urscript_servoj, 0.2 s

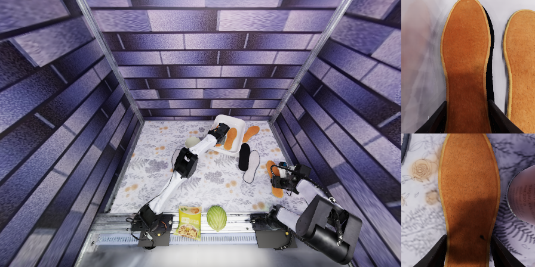R joints -36 69 25 -26 -11 -26, 197 -414 14, 38 -5 -92, -15 -99 0, 59. L joints -40 158 144 -44 -13 -21, 523 -80 24, 57 -15 -80, -28 -96 -1, 57. Camera -56 59 798, 64 0 -77, -1 -100 0
servoj([-0.6303, 1.2066, 0.4334, -0.4576, -0.1870, -0.4614]) # right
rq_move(96) # right
servoj([-0.6932, 2.7560, 2.5220, -0.7695, -0.2328, -0.3584]) # left
rq_move(102) # left

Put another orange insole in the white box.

servoj([-0.6330, 1.2212, 0.4271, -0.4759, -0.1648, -0.4551]) # right
rq_move(105) # right
servoj([-0.6970, 2.7341, 2.5116, -0.7652, -0.2294, -0.3563]) # left
rq_move(111) # left
